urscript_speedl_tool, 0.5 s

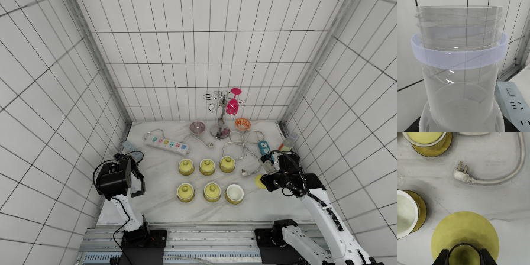R 305 731 316, -19 88 43, 92 0 40, 28. L -457 786 457, -76 10 64, 65 -1 76, 62. Camera 896, -1 77 64, 100 1 0

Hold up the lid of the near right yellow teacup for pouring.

speedl(in_tool([0.000, 0.000, 0.000, 0.00, 0.00, 0.00]), a=5) # right
rq_move(196) # right
speedl(in_tool([0.000, -0.001, 0.000, 0.00, 0.00, 0.00]), a=5) # left
rq_move(91) # left
